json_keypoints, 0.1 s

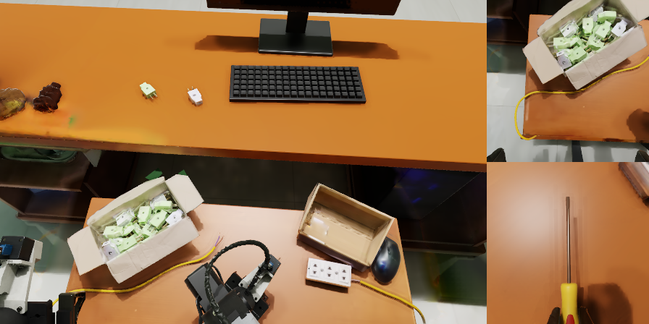R 334 -51 46, 40 -34 -85, -64 -77 0, 15. L 276 277 314, 47 2 -88, 3 -100 0, 93. Camera 250 -20 850, 46 1 -89, 4 -100 1
{"right": {"points": [286.6, -10.0, 148.3, 345.6, -37.4, 46.0, 323.4, -63.8, 46.1]}, "left": {"points": [220.5, 275.5, 419.8, 277.9, 220.8, 313.5, 274.8, 334.0, 313.9]}}

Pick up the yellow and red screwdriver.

{"right": {"points": [287.7, -7.1, 125.6, 343.1, -44.7, 25.5, 329.8, -59.7, 25.8]}}
